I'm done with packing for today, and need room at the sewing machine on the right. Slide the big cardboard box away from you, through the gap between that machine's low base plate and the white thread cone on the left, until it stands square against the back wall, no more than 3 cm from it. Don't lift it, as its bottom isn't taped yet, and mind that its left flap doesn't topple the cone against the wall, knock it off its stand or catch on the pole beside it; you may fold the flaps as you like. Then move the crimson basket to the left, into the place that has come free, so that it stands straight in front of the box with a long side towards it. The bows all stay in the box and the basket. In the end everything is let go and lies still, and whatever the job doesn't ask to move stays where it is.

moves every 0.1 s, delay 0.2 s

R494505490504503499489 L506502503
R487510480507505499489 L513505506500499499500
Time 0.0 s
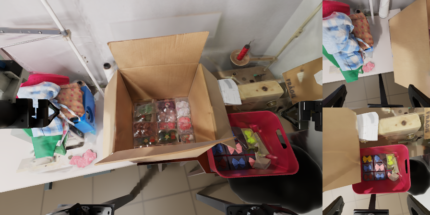C563 R595592294497589545600503502093 L417591293497589546600501504093

R477517462514510498472 L524509511500499498500
R470515454522515496478 L531512515500497497500
R466519454526514497469 L537513520500496497494
R468520462528515499480 L539515523500494497494
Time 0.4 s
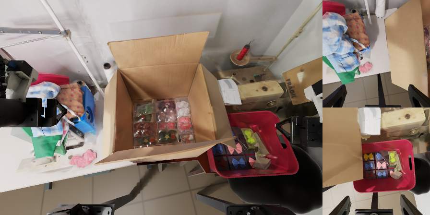C563 R588599284498587549600501501067 L423593294499589545600500501093

R468527475527511501477 L540516525500493496494
R466532485526507503487 L540517526500491496500
R466532492527505505481 L540516526501491496495
R464529496529503508488 L541516526501491496500
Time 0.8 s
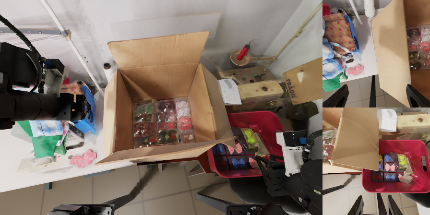C563 R570610266494575565599497512034 L437598300503590544600497500087

R461523503528503511488 L537519526501492497495
R456520507525502512494 L532521526501492497500
R451515512523502514494 L520525525502493498495
R445513512521499514500 L510528524502494499500
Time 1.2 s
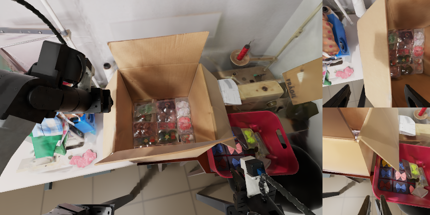C563 R556626261487562577597492522015 L452605308504590542600493504081

R440512512520497515500 L503524519502496500500
R438511512519495514500 L502518517503497500500
R436510512518494513500 L500509512503498500500
R434509511518494513500 L499504508502498500500
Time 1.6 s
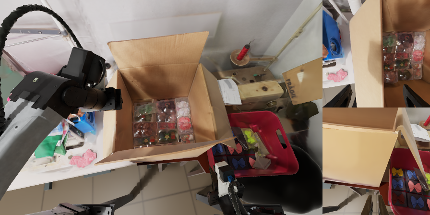C563 R542637263483549585597493524011 L456613313504591542599492508077

R433505510518494515495 L499502506
R434505510518494515495 L499503503
R444498509516495515494 L499503503
R453492508514496515500 L498502502
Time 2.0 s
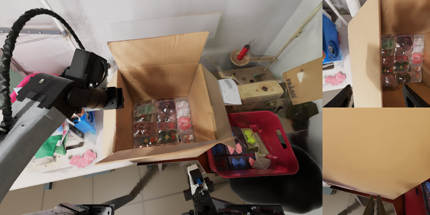C563 R521650266473537589594490533002 L456614315505590544599491508077

R468482506510499515500 L498502502
R479477505507501514500 L499501501
R490478504505502511500
R496485503504502506500
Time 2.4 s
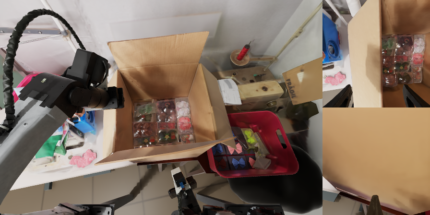C563 R511653266465528589592493538000 L456615315504590544599491509077

R499490503503503503500
R501493503503503502500
R501494503502503501500
R500496502
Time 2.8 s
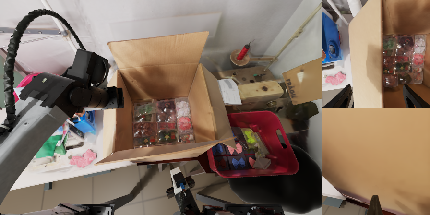C563 R509649266464524590592498538000 L456615316503590544599492509077

hold
hold
hold
hold
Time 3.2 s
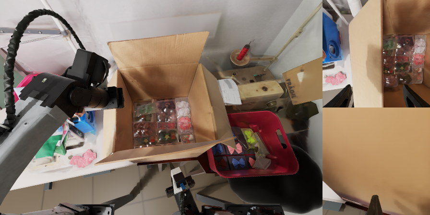C563 R509648267465522591593499536000 L456615316503590544599492509077

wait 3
R500501504 L500511506
R499501508 L500523512
R498501512 L501535516500500500493
R495501513 L500543518499499500493
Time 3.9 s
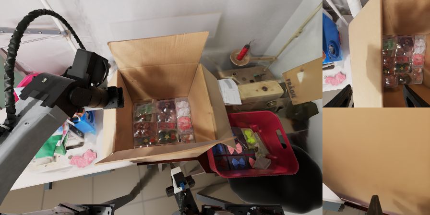C563 R510648268466522592594498535000 L456616316504590544599492509077

R493500511499496502500 L500539519500499500494
R492499508499496502500 L500533520
R492499503500496502500 L499520515503500499460
R492499500500496502500 L498511509502500499460
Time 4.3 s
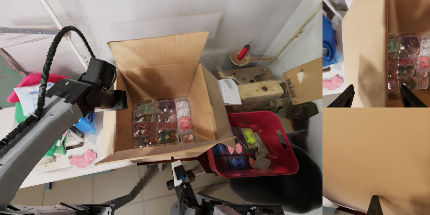C563 R511648273469522592594497533000 L456628321502591542599493510070

R493499499500497502500 L500504505502501499467
R494499499499497502500 L503501504502502499488
R494499499499497503500 L503502503502502499492
R494499499499497503500 L503502503501501499492
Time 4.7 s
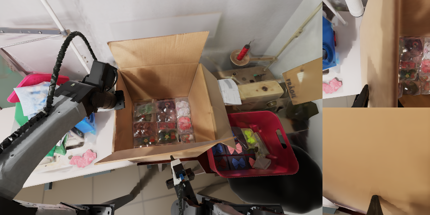C563 R510648273468522592594496534000 L455632323501590543599493511027

R496499499500498502500 L503502503501501499492
R497499503 L503502504501501499514
R498500508 L503502506
R499500516 L502501511
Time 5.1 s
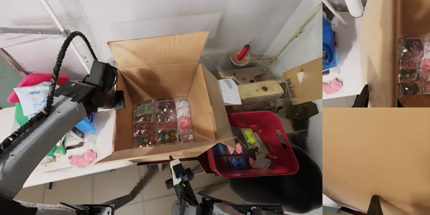C563 R509648273466522591593498536000 L455632323501590543599493511028

R501499523 L500502510499500500490
R502499532 L499500515498499500490
R502499538 L500499519498499500494
R500498544 L502500521497499500500
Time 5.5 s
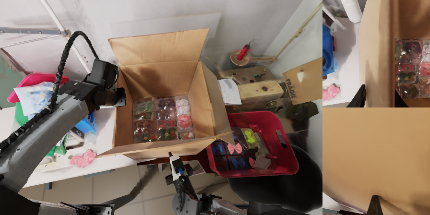C563 R509648278465522591593498536000 L456632328502588547599492511033

R499498546 L501500522497499501500
R498497546 L500501521496499501500
R496497545500497501500 L500501520495498501500
R496497545500496501500 L499502518495498501500
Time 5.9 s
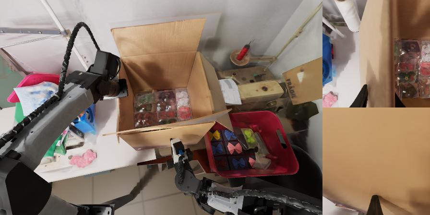C563 R510649292468523592594498534000 L457631338501586550599491512030

R495497545500496501500 L499502517494498501500
R495498545500496500500 L499502516494498501500
R494499545500497500500 L499502516494498501500
R495500543500497499500 L499502515494498500500
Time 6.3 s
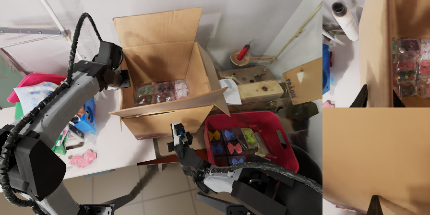C563 R511649310467523592594500534000 L457631350500585552599491514030

R496502541500497499500 L498502513494498500500
R497504537499497498500 L498502511494497500500
R497504534499497498500 L498502509494497500500
R497505529498498498500 L498502505493498501500
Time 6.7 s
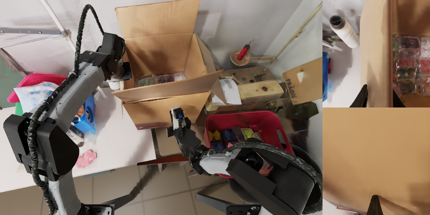C563 R510648322467521592594500534000 L457631359499585553598491516030

R497505525498498498500 L498503502493498501500
R497505519498498498500 L498504497493498501516
R498505514 L498504494493498501516
R499506509 L497504492493499501510
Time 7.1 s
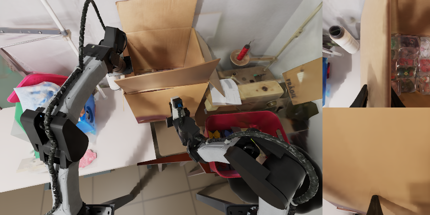C563 R509648332466521592594500535000 L458630365498584554598491517033

R500507507 L497502492494499501500
R501507505 L497502491494499501500
R501507505 L496502490494499501500
R501506504 L497503490494499501500
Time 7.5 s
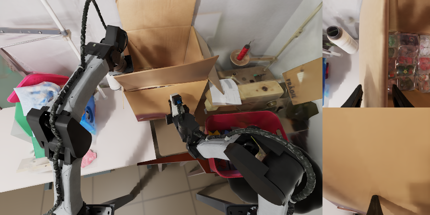C563 R509647334465521591593500536000 L458631366499585553598491517046

R501506503 L496503490494499501500
R501506503 L497503490495499501500
R501506503 L497503491495499500500
R501506503 L497503492496499500500
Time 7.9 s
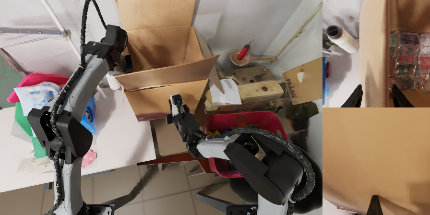C563 R509647335465521591593500536000 L458631366498585552598491518046

R501506503 L497501494497499500500
R501506503 L498500497
R501506503
R501506503 L499499501
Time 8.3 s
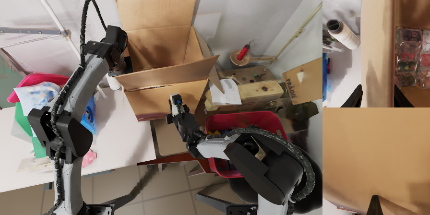C563 R509647335465521591593500536000 L458632363498588548598492519046

R501506503 L499499502
R501506503 L499498502
R501506503 L500499502
R501506503
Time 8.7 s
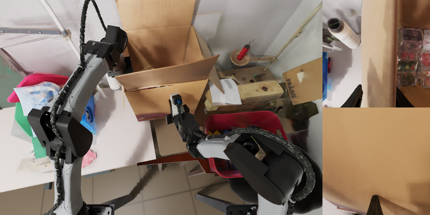C563 R509647335465521591593500536000 L457632363498588548598492519046

R501506503
R501506503
R502504491 L501489493500502499515
R504502479 L503478487500504498515
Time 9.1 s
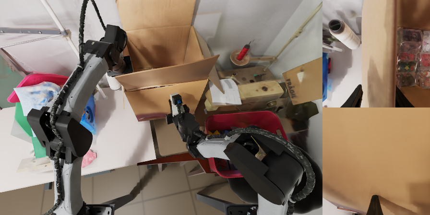C563 R509647335465521591593500536000 L457631364498587548598492519046

R514501459494502497514 L504461477499504495510
R524494444491505497507 L504443469498504493500
R534483439486509495512 L500428464499504491500
R545484442480513494505 L496421462500503490500
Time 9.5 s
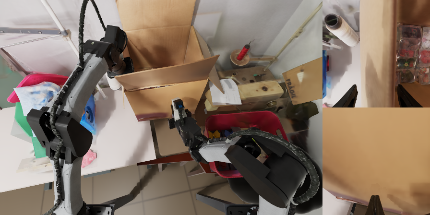C563 R513652328466528590593497536006 L458631361501589545598490518061

R558497443474517490516 L472438458497505494500
R566514440468518485511 L452457458495506499500
R570527433463518481516 L438474454493508503500
R573532429461518479511 L435481453494510506500
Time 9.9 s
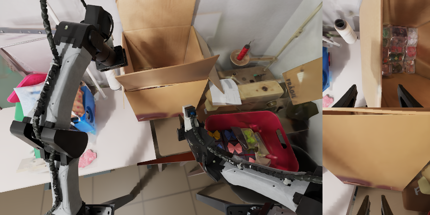C563 R523640312475540588596500528021 L455612354509589545597482516062

R573533429462518479516 L460489438495514508500
R571528433465517480511 L484492426497516509500
R559538452473514484506 L501493420499517510500
R548548469480510488500 L505489427504516510500
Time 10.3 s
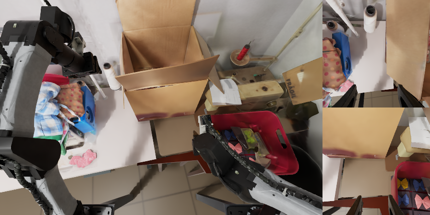C563 R540644295494568573599493515042 L434612338506594534598489514062

R533549484488507492500 L504490445505513509500
R523547490492504494500 L501495459504510508500
R509526496497501498500 L500496480504507506500
R502510500 L500498490503505505500
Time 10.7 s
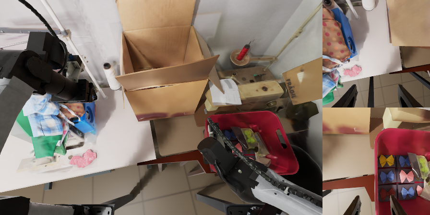C563 R554657287510581558598482508045 L435611314504595530600495502062

R501502500 L500496496503504504500
R503502497 L501494497503503503500
R505503495 L501494496503503502500
R505504494 L502494496503503502500
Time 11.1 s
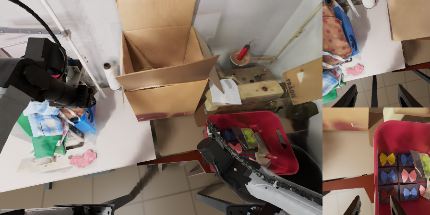C563 R554661288509581558598483507045 L434612312502595530600498498062

R504502496 L501495496503502502500
R503501497 L501495497
R502499498 L500497499
R502499498
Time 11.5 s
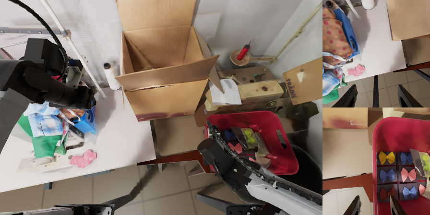C563 R554662287510582557598483508045 L435611311502595532600500496062

R502499499
hold
hold
hold
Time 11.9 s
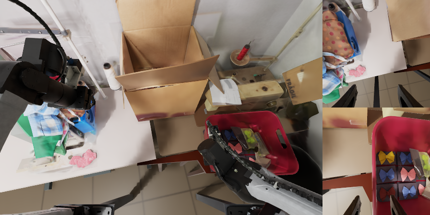C563 R555662287510582557598482508045 L435610311501594533600500496062

R502513502
R504526505
R504535507
R502536510
R495520512503499504460
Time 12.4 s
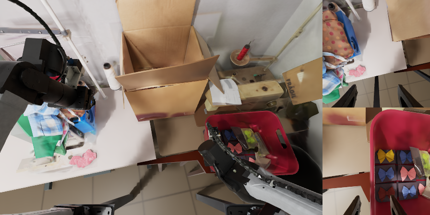C563 R557666286512582555598480508045 L435610311501594533600500496062

R491507513505498505460
R489499511504498505476
R493499508503499503500
R495499507503499502500
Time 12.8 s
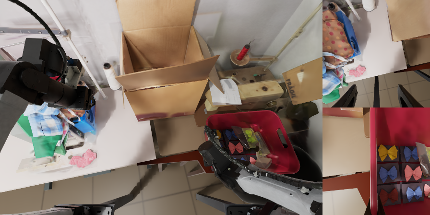C563 R558674287512583555598481508004 L435610311501594533600500496062

R496499507
R497490504
R498481501
R498473499
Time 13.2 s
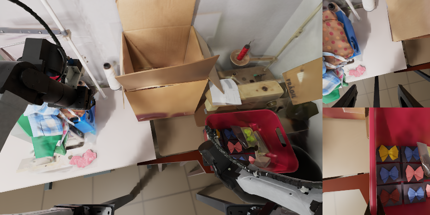C563 R557674287510583555598482508004 L435610311501594533600500496062

R500467498
R502473500502501497497
R504481502502502495497
R505487504503502494497
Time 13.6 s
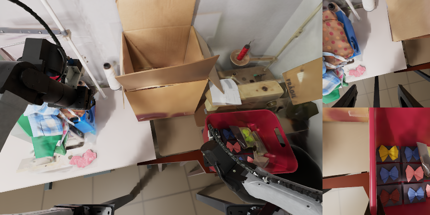C563 R556669286506583555599487509004 L435610311501594533600500496062

R506488505504502495497
R505487507504502495497
R504487508505501495497
R504487508505501496497
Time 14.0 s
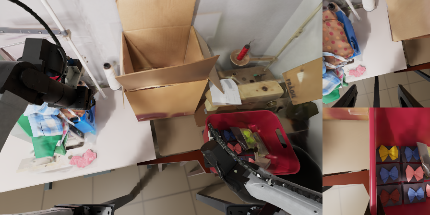C563 R556668285507585553599487509004 L435610311501594533600500496062

R504488508506501496497
R505491507505502496497
R506494505504502496497
R505497503502501497497
